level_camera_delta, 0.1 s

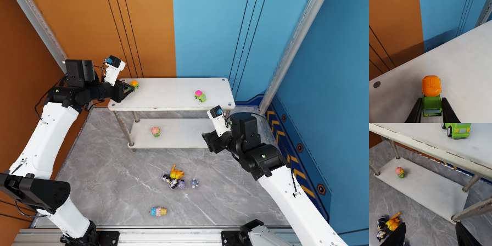R 99 498 372, -39 55 74, 86 -6 50, 66. L -225 412 534, 53 44 72, 81 0 -59, 27. Camera 796, 0 77 64, 100 1 0

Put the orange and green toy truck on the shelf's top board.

R500500500500500500501 L500514499497502500489
